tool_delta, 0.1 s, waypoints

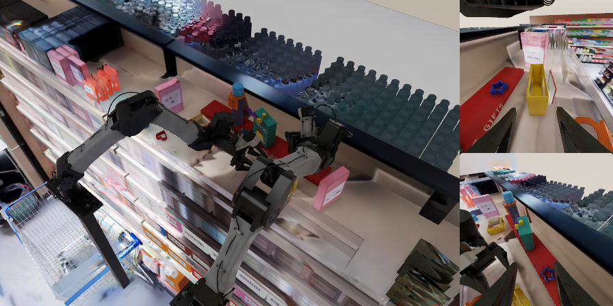R 209 834 808, -27 39 88, 96 6 26, 57. L 104 949 779, 86 26 -44, -46 0 -89, 62. Camera 1023, 0 75 66, 100 0 0

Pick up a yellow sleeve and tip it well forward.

R500501500499500500501 L501500500499499499499
